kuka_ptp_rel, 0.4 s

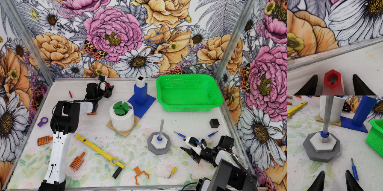R joints -32 69 18 -23 -68 -87, 220 -257 75, 57 73 -36, 82 -52 24, 36. L joints -8 150 99 36 13 4, 666 169 29, 90 -36 -26, -37 -93 0, 59. Camera -145 -50 876, 65 -1 -76, -2 -100 0

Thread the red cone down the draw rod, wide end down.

R: GRIP(36.6)
L: PTP_REL {A1 -0.11, A2 0.00, A3 0.08, A4 -0.03, A5 -0.12, A6 -0.02}
L: GRIP(60.7)
